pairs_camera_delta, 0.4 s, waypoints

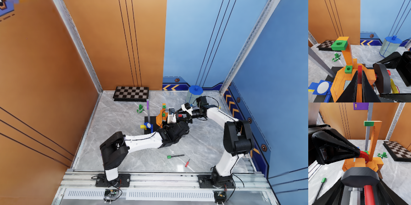R 154 95 851, -96 19 19, -2 -77 64, 64. L 98 87 816, -1 -57 82, 100 -3 0, 9. Camera 897, -1 -64 -77

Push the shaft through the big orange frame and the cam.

R: position x=-22 y=+6 z=-10 rotation rx=+0.0 ry=-3.3 rz=-1.3 grip=-41 | L: position x=+0 y=+0 z=+0 rotation rx=+0.0 ry=-0.1 rz=+0.0 grip=-9
